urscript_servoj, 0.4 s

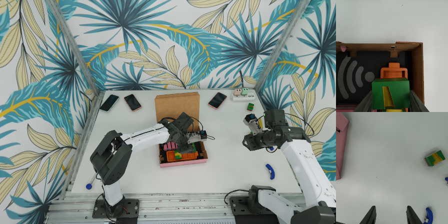R joints -5 58 54 -62 -8 -19, 233 -303 171, 40 11 -91, 26 -97 0, 39. L joints -48 102 73 -34 16 32, 248 -43 101, 7 -50 -86, -99 -11 -2, 46. Camera -128 65 859, 62 0 -78, -2 -100 -2
servoj([-0.0924, 1.0124, 0.9493, -1.0764, -0.1430, -0.3287]) # right
rq_move(149) # right
servoj([-0.8451, 1.7858, 1.2735, -0.5932, 0.2781, 0.5642]) # left
rq_move(130) # left

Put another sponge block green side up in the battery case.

servoj([-0.0935, 1.0124, 0.9493, -1.0764, -0.1430, -0.3287]) # right
servoj([-0.8455, 1.8007, 1.2848, -0.6124, 0.2952, 0.5738]) # left
rq_move(158) # left
